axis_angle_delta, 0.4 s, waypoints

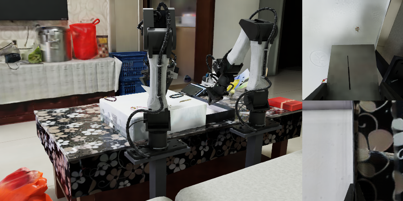R 338 -269 32, 55 4 -83, 6 -100 -1, 2. L 183 129 164, 1 -8 -100, -98 -22 1, 72. Camera -813 697 447, 85 -46 -26, -48 -88 0

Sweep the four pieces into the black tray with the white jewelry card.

right position: 0.2 -0.1 -0.2; rotation: -0.23 -0.49 -0.84 1.3; gripper: 0.0
left position: -0.3 0.0 -0.7; rotation: 0.47 0.19 0.86 1.5; gripper: 5.5
